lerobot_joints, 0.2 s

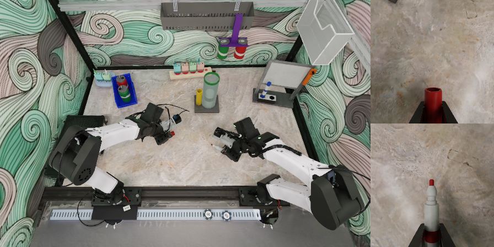R joints 27 63 29 -31 -18 -26, 186 -153 54, 22 45 -86, 85 -52 -6, 17. L joints -32 87 43 -17 13 28, 269 95 52, 28 -44 -86, -89 -46 -5, 19. Camera -157 2 876, 51 2 -86, 0 -100 -2
{"right_j1.pos": 26.5, "right_j2.pos": 63.3, "right_j3.pos": 28.6, "right_j4.pos": -30.6, "right_j5.pos": -17.6, "right_j6.pos": -26.5, "right_grip.pos": 18, "left_j1.pos": -31.7, "left_j2.pos": 86.9, "left_j3.pos": 43.3, "left_j4.pos": -17.5, "left_j5.pos": 13.0, "left_j6.pos": 28.4, "left_grip.pos": 20}

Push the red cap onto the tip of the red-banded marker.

{"right_j1.pos": 27.8, "right_j2.pos": 73.2, "right_j3.pos": 40.4, "right_j4.pos": -36.6, "right_j5.pos": -26.4, "right_j6.pos": -21.5, "right_grip.pos": 0, "left_j1.pos": -29.2, "left_j2.pos": 84.0, "left_j3.pos": 45.0, "left_j4.pos": -21.5, "left_j5.pos": 16.9, "left_j6.pos": 41.6, "left_grip.pos": 0}
